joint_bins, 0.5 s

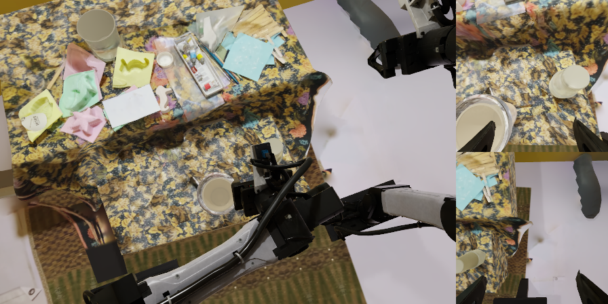R joints -14 78 100 -84 -6 -11, 278 -357 324, 48 0 -88, -2 -100 0, 92. L joints -81 104 89 -65 -40 -71, 162 -39 180, 66 -3 -75, -10 -99 -5, 82. Camera 68 59 848, 24 -9 -97, -33 -94 0

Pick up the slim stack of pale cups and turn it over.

128 128 128 128 128 128 255 128 156 147 141 123 126 227
